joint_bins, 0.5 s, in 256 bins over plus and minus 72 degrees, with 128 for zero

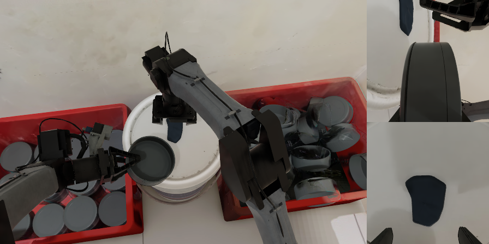R joints 32 134 119 -74 -1 33, 387 18 57, -1 3 -100, -1 -100 -3, 69. L joints 11 89 31 -16 71 -13, 260 119 85, 27 -91 -32, 2 -33 94, 43. Camera 60 -4 718, 44 0 -90, -1 -100 0

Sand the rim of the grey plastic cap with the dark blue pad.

128 128 128 128 128 128 193 128 128 128 129 128 127 0
